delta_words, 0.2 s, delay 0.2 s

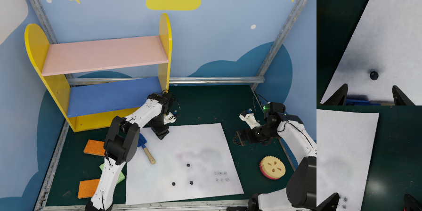R 406 758 429, -26 93 26, 94 18 29, 91. L 10 832 504, 0 100 0, 57 0 -82, 70. Camera 875, 1 77 64, 100 -2 0

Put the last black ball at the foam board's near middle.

R up 1 away 1 tipaway 0 open 1 L right 3 down 9 near 2 tipaway 0 close 41
